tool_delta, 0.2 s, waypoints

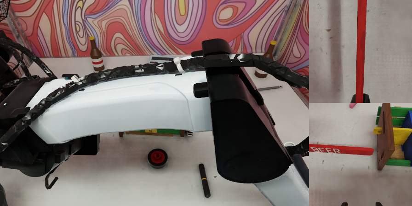R -161 351 300, 3 63 78, 100 0 -4, 26. L -356 410 419, 24 97 3, -9 5 -99, 6. Camera 495, -2 68 74, 100 3 0

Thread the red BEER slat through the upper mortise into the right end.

R501500500500499501501 L509506509494502498494
